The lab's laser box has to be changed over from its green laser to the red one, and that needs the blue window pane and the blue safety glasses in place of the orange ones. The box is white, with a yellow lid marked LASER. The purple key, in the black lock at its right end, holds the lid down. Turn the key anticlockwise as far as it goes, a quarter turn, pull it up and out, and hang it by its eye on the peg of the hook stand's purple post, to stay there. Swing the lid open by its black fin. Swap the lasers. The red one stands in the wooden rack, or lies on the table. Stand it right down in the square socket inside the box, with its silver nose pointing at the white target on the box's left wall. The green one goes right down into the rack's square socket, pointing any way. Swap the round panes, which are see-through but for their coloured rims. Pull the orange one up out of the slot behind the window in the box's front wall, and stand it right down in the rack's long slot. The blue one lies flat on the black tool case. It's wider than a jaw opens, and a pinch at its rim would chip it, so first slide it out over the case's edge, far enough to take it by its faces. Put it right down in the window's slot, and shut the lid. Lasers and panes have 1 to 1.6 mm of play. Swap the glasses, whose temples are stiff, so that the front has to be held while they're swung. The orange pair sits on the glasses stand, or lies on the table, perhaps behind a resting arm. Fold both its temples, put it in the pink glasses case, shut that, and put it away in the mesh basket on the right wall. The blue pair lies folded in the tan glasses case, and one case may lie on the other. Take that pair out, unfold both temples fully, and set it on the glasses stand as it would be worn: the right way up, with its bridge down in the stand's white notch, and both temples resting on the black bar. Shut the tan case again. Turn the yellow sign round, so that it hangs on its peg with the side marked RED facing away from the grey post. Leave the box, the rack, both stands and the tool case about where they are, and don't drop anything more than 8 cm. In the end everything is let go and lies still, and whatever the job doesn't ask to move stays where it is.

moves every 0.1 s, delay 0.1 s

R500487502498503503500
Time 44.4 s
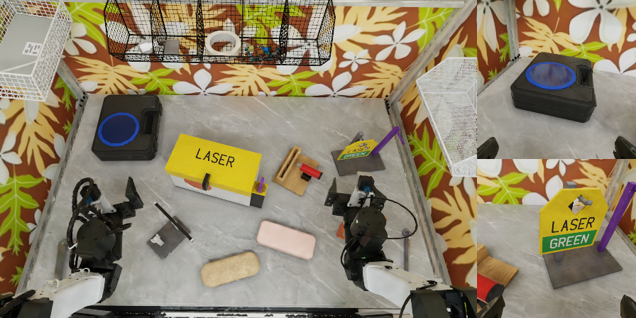C563 R587685321526528592597493476094 L418679325482514597597489519094

R501475504496506506500
R502467509494511511488
R501472510490514515488
R502495507483516518486
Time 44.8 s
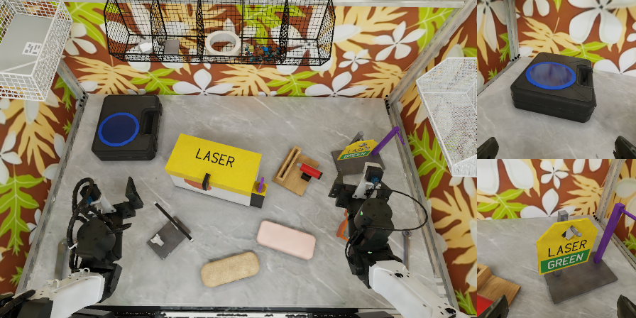C563 R586674324528528592596499471086 L418679325482514597597489519094

R504509502479517519492
R505512500479518519489
R504512501480518519492
R503511501481519519488
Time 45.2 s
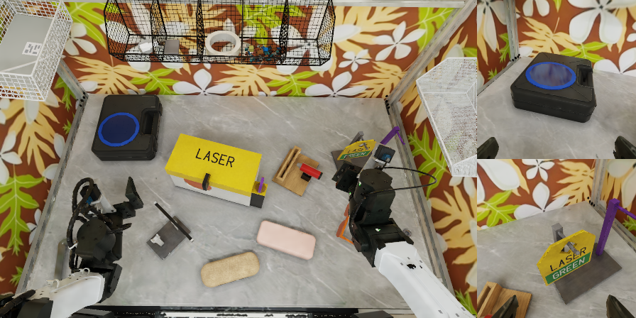C563 R585669328534545583589512457071 L418679325482514597597489519094

R503510500482519518492
R502508500483519518489
R502506499483519518492
R502506499483519518489
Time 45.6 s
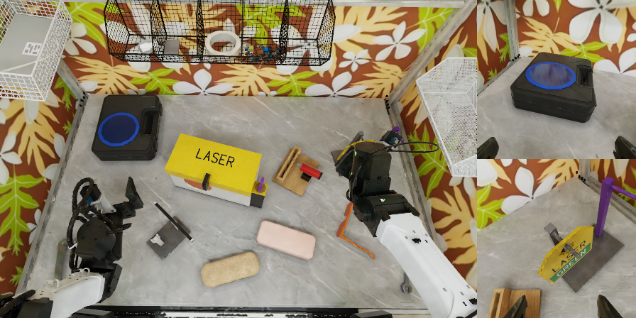C563 R584668331536562570578521441056 L418679325482514597597489519094

R503506498483519518492
R502508498483518519490
R502508497483518519494
R502508497483518519493
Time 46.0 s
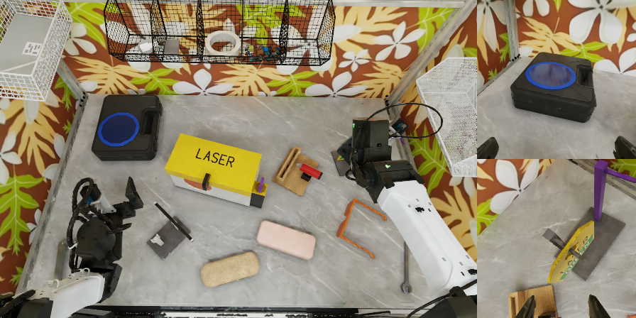C563 R582665335534575557563527427043 L418679325482514597597489519094

R500507496482518519495
R500507495482518520500
R499508494482518520500
R499508493481518520500
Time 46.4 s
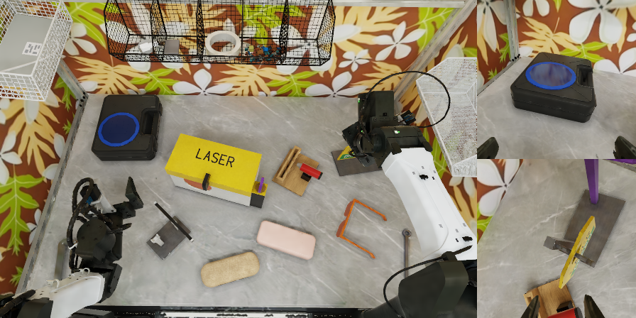C563 R581663339525588541542529414038 L418679325482514597597489519094

R498508493481517519500
R497508493481517519500
R496508491480517519500
R496512490481516518500
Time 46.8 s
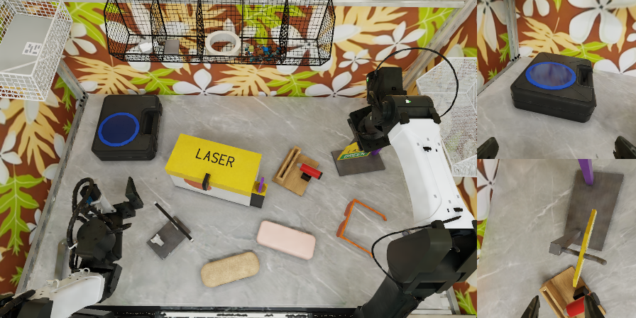C563 R580661344514594530525526407038 L418679325482514597597489519094

R497517488482514516500
R497518483483510512500
R497517484487506508500
R497515486490504504500
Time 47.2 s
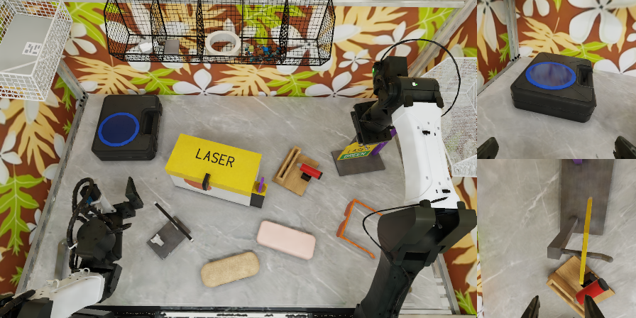C563 R579662346503598520510519402038 L418679325482514597597489519094

R498514488492502502500
R499517490493502501500
R499518491493501501500
R500514492495501501500
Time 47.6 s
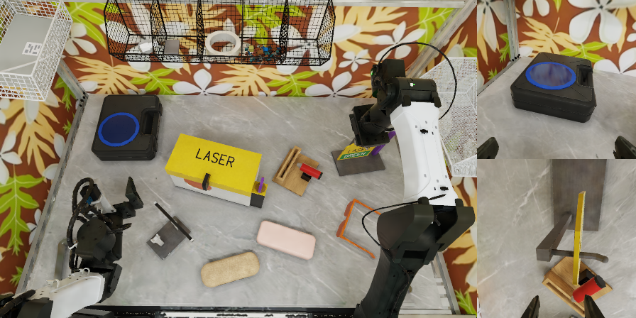C563 R578665344501599516508516402038 L418679325482514597597489519094

R500507494497501500500
R500504494497501500500
R501500494
R501499494
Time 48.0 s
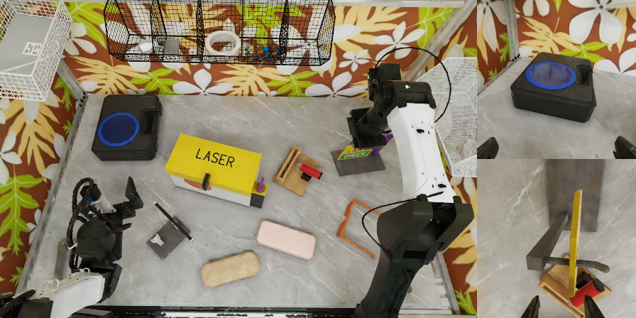C563 R578667344501599514508514401038 L418679325482514597597489519094

R501499494
R501499494
R501499494
R500499494
R500499494
R501499494
R501499494
R501499494
R501499494
R501499494
R501499495
R501500495
R501501495
R501501496
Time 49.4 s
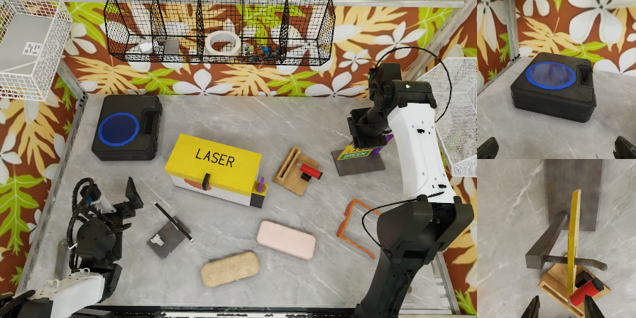C563 R578667344500599514508514401038 L418679325482514597597489519094

R501501496
R501501496
R501501496
R501501496
R501501496
R501501497
R501500497
R501500498
R501500498
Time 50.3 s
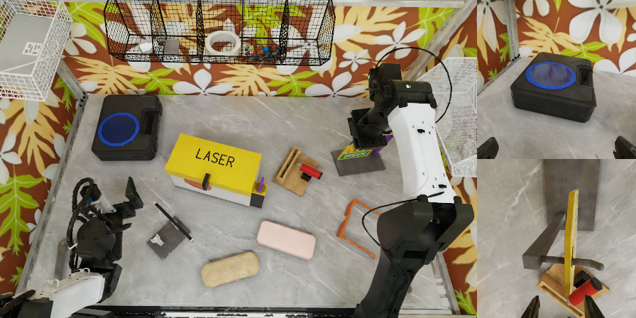C563 R578667343500599513507513401038 L418679325482514597597489519094

hold
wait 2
R500506499
R501510500
R501512501
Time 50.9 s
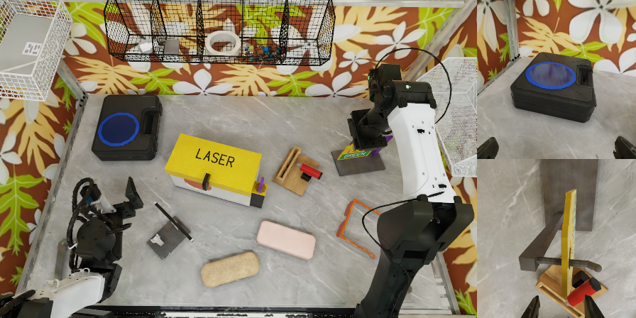C563 R578668343500599511507511401038 L418679325482514597597489519094

R501504504
R501501505504500500500
R501500505504500500500
R501502504504500500500
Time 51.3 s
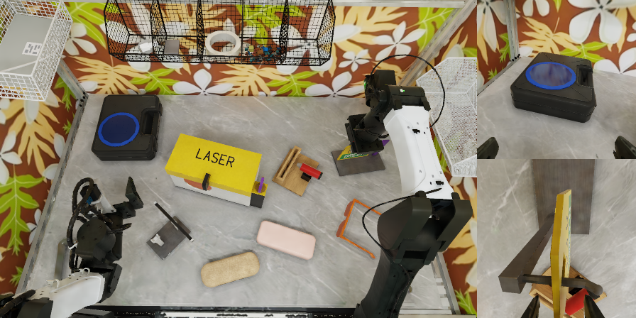C563 R578672343500600509507509401038 L418679325482514597597489519094

R501501505504500500500
R500500505504499500500
R500496505504499500500
R500495504504499500500
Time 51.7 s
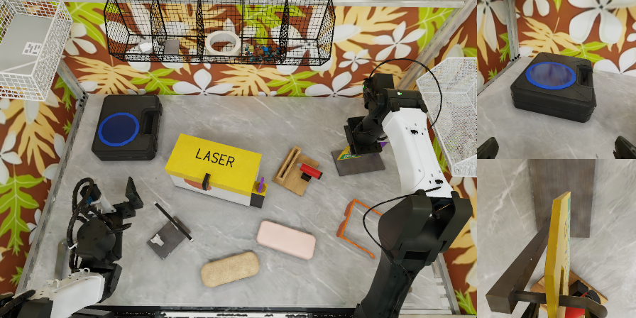C563 R579675343500600509507509401038 L418679325482514597597489519094

R500494503503499500500
R500494502503500500500
R500494502
R500494502
R500493502
R500494501
R499494501
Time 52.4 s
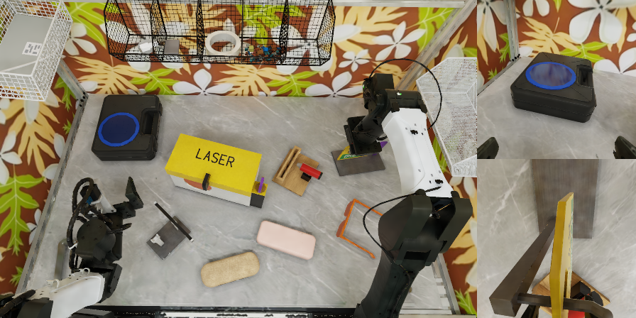C563 R579675343500599510507510401038 L418679325482514597597489519094

R499495501
R500495501
R499496501
R500496501
R500496501
R499495501
R499496501
R499495501
R499496501
R500496501
R500495501
R500495501
R499495501
R499495501
R499495501
R499495502
R500495501
R500495501
R500495501
R499495501
R499495501
R499495501
R499495501
R499495501
R499495501
R500495501
R500495501
R499495501
R499495501
R499495501
R499495501
R499495501
R500496501
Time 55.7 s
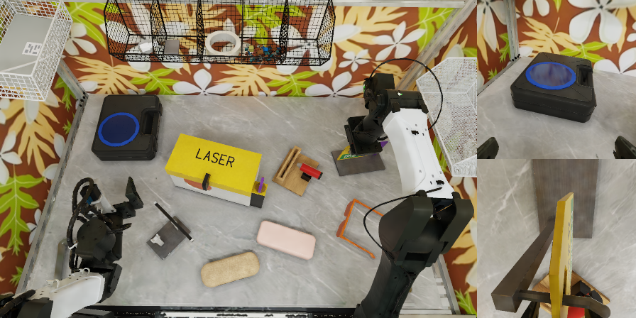C563 R579674343500599511507511401038 L418679325482514597597489519094

R499498501
hold
hold
R500501500500499500463
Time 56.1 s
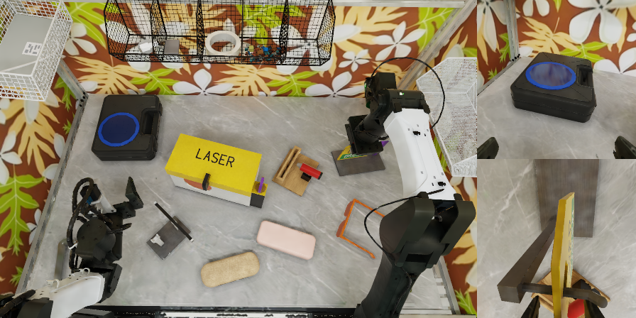C563 R579673343500599512507512401038 L418679325482514597597489519094

R500501500500499500463
R500501500500499500486
hold
hold
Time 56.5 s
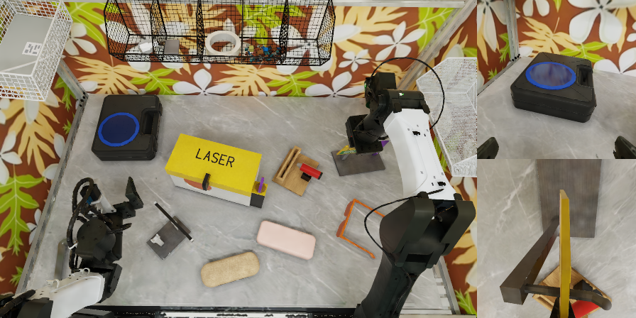C563 R579674344500599513507513401004 L418679325482514597597489519094

hold
hold
hold
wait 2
R500496500
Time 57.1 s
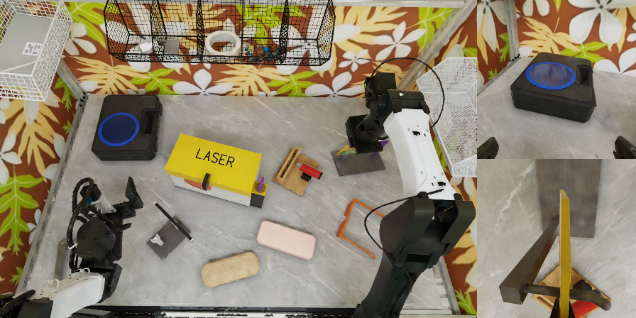C563 R579674344500599513507513401004 L418679325482514597597489519094

R500492500
R500489499
R500486498
R501488494
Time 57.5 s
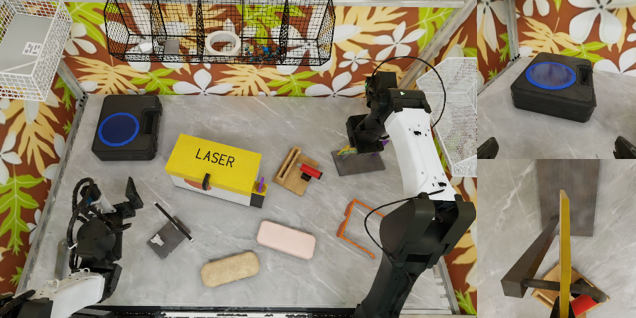C563 R579672343500599512507512401004 L418679325482514597597489519094

R502491490
R503491486
R503492485
R504494484
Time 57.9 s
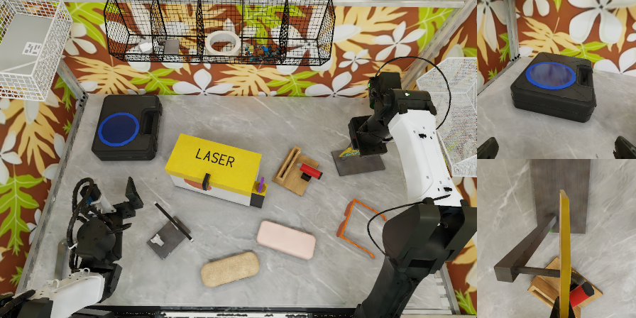C563 R579670339500599512508512401004 L418679325482514597597489519094

R504496484
R505497478
R506497475
R507497474502493499498
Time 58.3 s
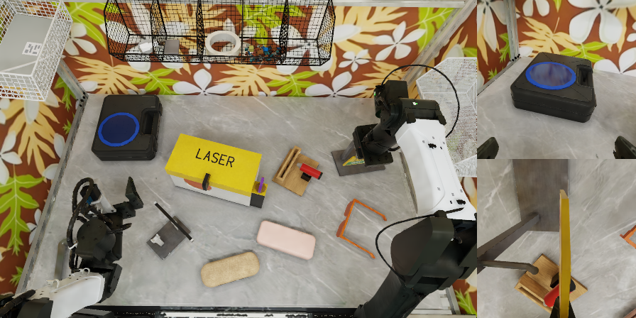C563 R580669331500599510507510401004 L418679325482514597597489519094

R508497476503486498498
R507499483503479497498
R505501489502475496498
R503502494502472496498
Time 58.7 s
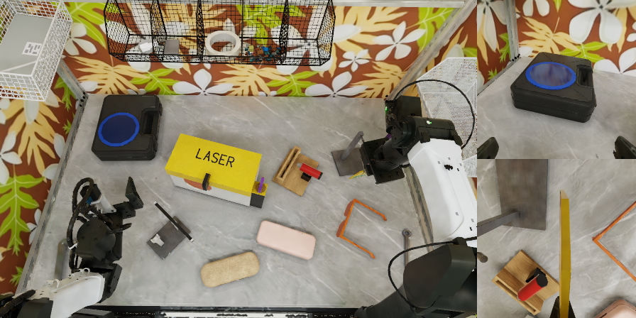C563 R584668320501599511522510403004 L418679325482514597597489519094

R503502494501471496498
R504502493501471496498
R504500494502471495498
R504500494502470495498
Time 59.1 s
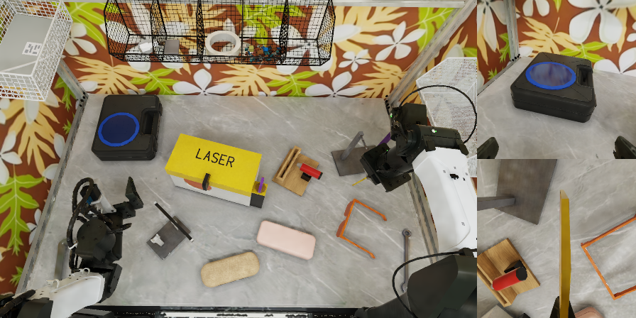C563 R586669316502599511545509411004 L418679325482514597597489519094

R504500495502470496498
R506500496501470496498
R506501496501471496498
R505501496501471496498
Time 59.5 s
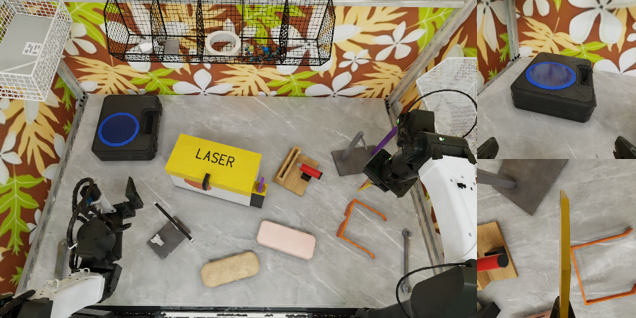C563 R590669313503599512568506427004 L418679325482514597597489519094

R504501496501470496498
R505500498502470496498
R505500499502470496498
R505501500502470496498
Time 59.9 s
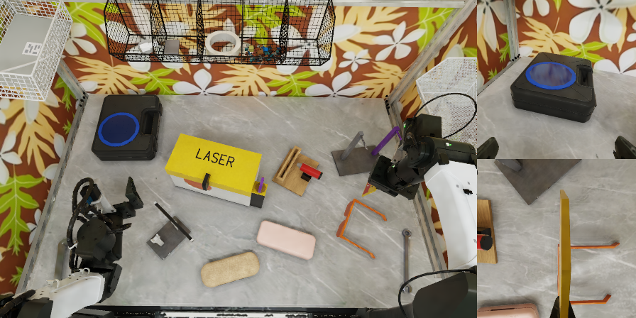C563 R594669310505599512586502449004 L418679325482514597597489519094

R504500501502470496498
R504500502502470496498
R504500502502471496498
R504501503502471497498
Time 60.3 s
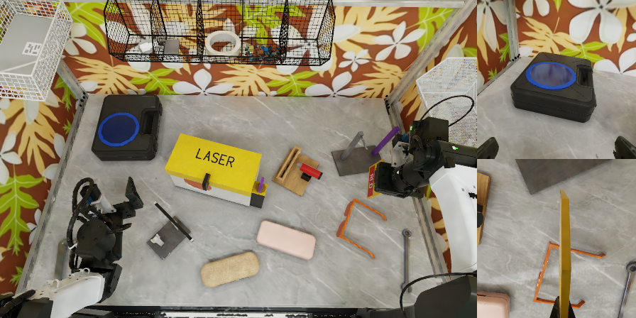C563 R598669310506599514597498475004 L418679325482514597597489519094

R504501504502471497498
R504501506502470497498
R503501507502470497498
R503501509502470497498
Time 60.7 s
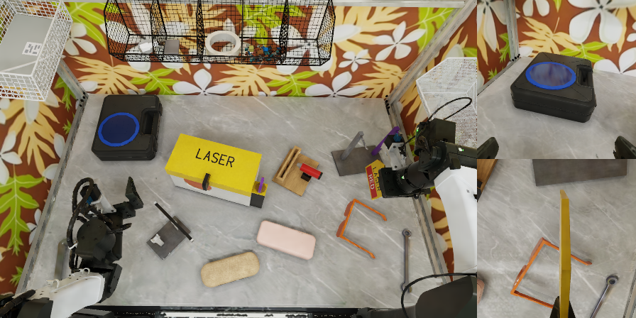C563 R602669311506599516600493506004 L418679325482514597597489519094

R503501510502470497498
R504500512502470497498
R504500514502470497498
R504501517502471497498
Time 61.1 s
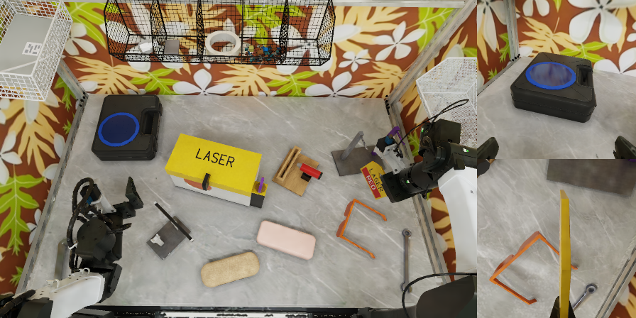C563 R605668313506598518595488530004 L418679325482514597597489519094

R502503517502471497498
R502504517501471498498
R502503519501471498498
R502502520502471497498
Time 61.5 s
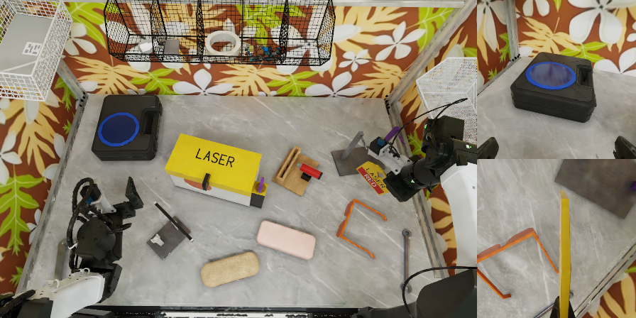C563 R607667317506598521582483555004 L418679325482514597597489519094

R501503518501471497498
R500504517501471498498
R500504519501472498498
R499505520500473498498
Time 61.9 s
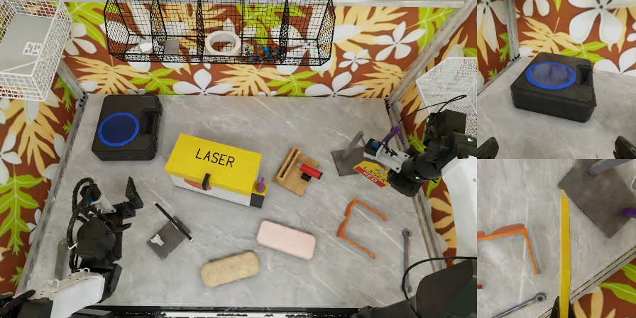C563 R608666323506597524563478575004 L418679325482514597597489519094

R498505521500474498498
R497505522500475499498
R496506521500475499498
R495507520499475499498
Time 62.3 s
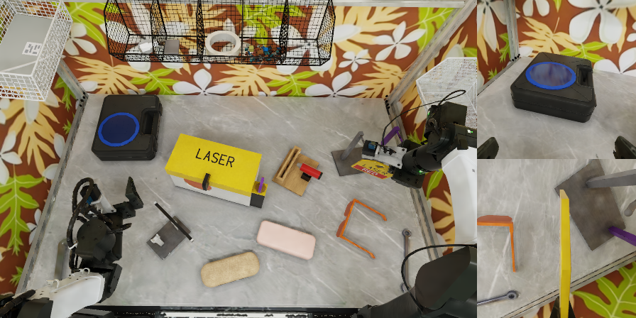C563 R609665330505596527542474587004 L418679325482514597597489519094

R494508519499475499498
R493508521499476499498
R491508521499478500498
R490508517498484501498
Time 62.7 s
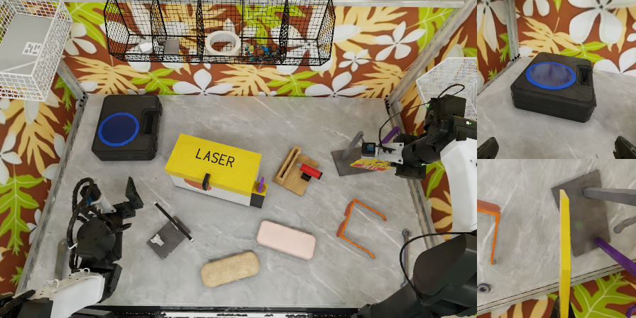C563 R609665337504596528520471594004 L418679325482514597597489519094

R490508514498489502498
R490508512497494503498
R491508512497496503498
R491509513497497504498
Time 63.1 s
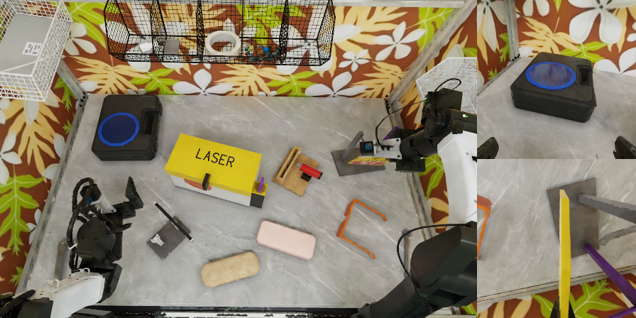C563 R608665342503596529510470595004 L418679325482514597597489519094

R490510512497498504498
R490510512497498504498
R490510510497499504498
R491510507497499504498
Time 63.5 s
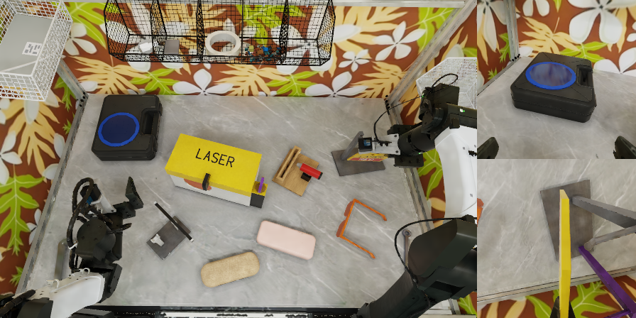C563 R608665344503596529509470595004 L418679325482514597597489519094

R492510505497499504498
R492510504497499504498
R492509504497500504498
R492510504497500504498
R492510504497500504498
R492509505497499504498
R493509505497499504498
R492510505497499504498
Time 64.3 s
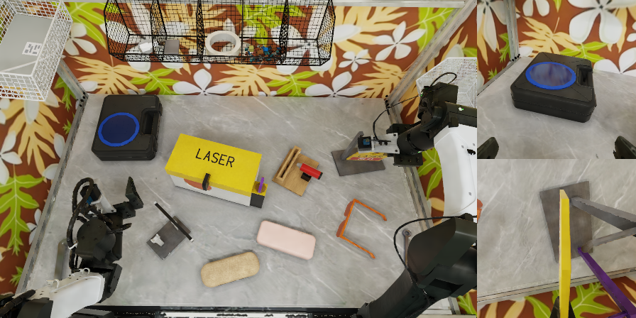C563 R607665345502596529508471595004 L418679325482514597597489519094

R492510504497500504498
R492510504497500504498
R492510504497499504498
R492510504497499504498
R492510504497499504498
R492510504497500504498
R492510504497500504498
R493509503498500503498
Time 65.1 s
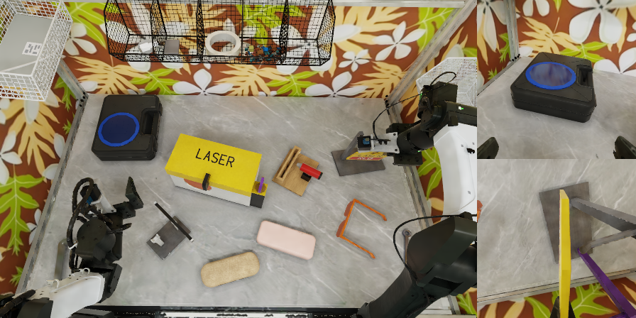C563 R607665345502596528508472595004 L418679325482514597597489519094

R494507503499500503498
R495506503499500503498
R495506503
R495506503
R495506503
R495506503
R496506502
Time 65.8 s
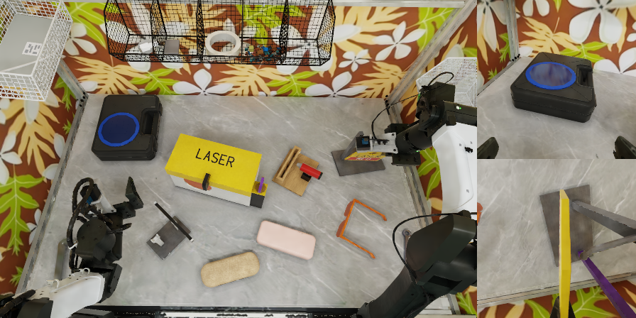C563 R607666345501596528508472596004 L418679325482514597597489519094

R496505502
R496505502
R496505502
R497505502
R497505502
R497505502
R498504502
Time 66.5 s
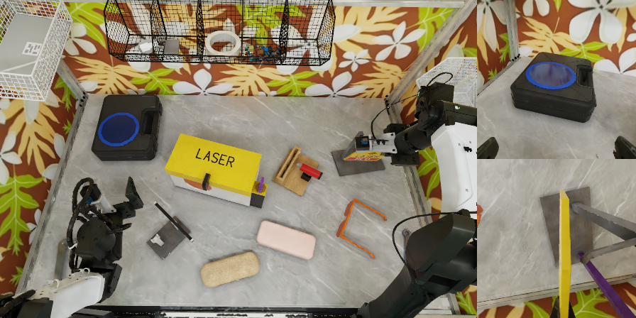C563 R606667345500596528508472596004 L418679325482514597597489519094

R498503502
R498503502
R498503502
R498503502
R498502501
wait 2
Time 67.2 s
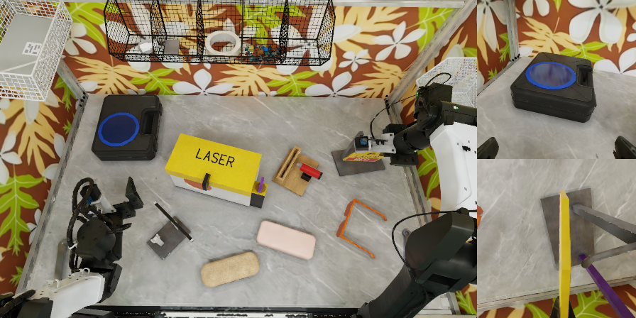C563 R606667346499596527508473596004 L418679325482514597597489519094

hold
hold
hold
hold
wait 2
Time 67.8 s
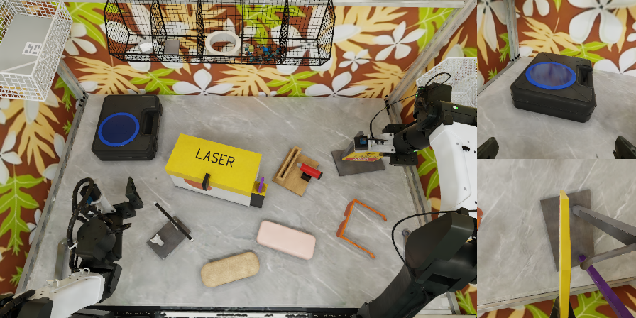C563 R605667346499596527509473596004 L418679325482514597597489519094

hold
R501502502500501498498
R502503503500501497498
R503504503500501495498
R506505503500502494498
R507504502499502494498
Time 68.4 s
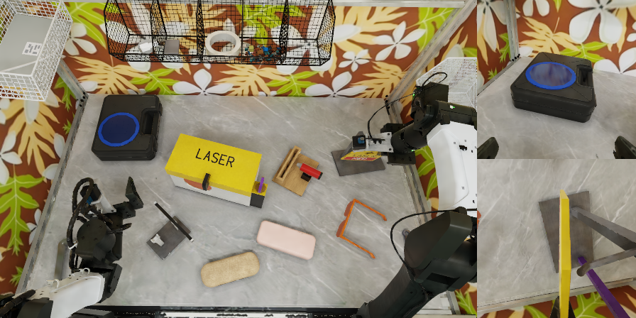C563 R605668347500596527509473596004 L418679325482514597597489519094

R506505500499502496498
R506504499499501497498
R505503499499501497498
R505503498
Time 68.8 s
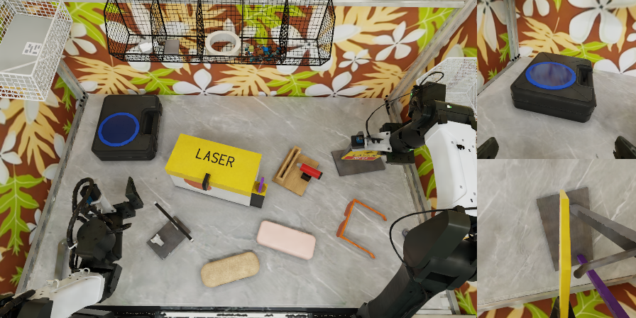C563 R605668347502596527509473596004 L418679325482514597597489519094

R505502498
R504502498
R504502499
R504502498
R504502499
R504502499
R504502499
R504502499
R504502499
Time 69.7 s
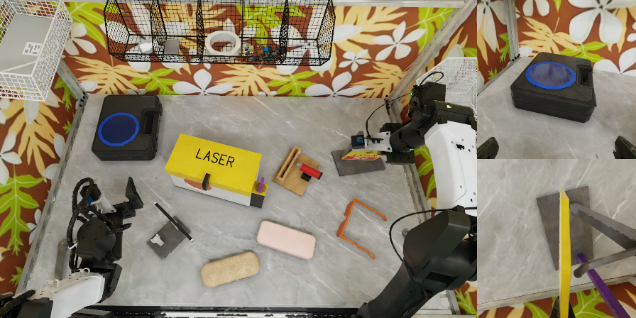C563 R605668347503596527510473596004 L418679325482514597597489519094

R503502499
R502502499
R501502499
R501502499
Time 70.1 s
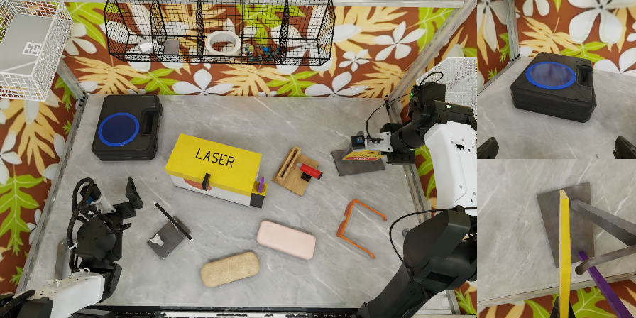C563 R606668347504596527509473596004 L418679325482514597597489519094

R500502499
R500502499
R500502499
R500502499
R500502499
R500502499
R500502498
R500502500
R500502502
R499501504500500501498
R499500505
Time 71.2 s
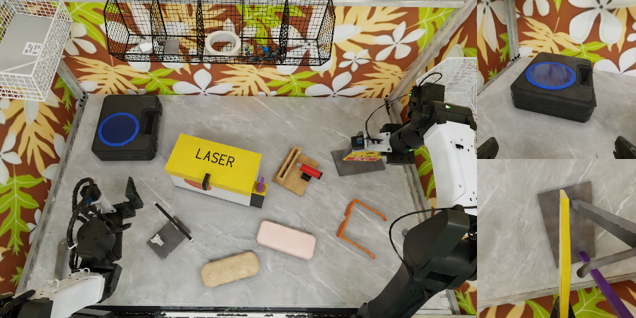C563 R606669347505597526509474596004 L418679325482514597597489519094

R499496507
R499494507502499501498
R499494507
R498495506
